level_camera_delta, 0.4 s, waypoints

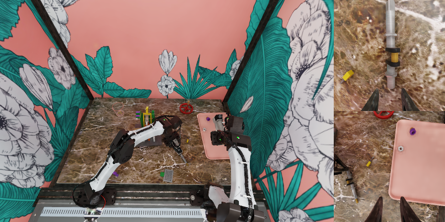R 272 688 385, -9 82 57, 99 1 15, 25. L 71 872 416, 35 93 -10, -84 26 -48, 34. Camera 910, 1 78 63, 100 -2 0

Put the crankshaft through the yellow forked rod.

L505518495499499501499
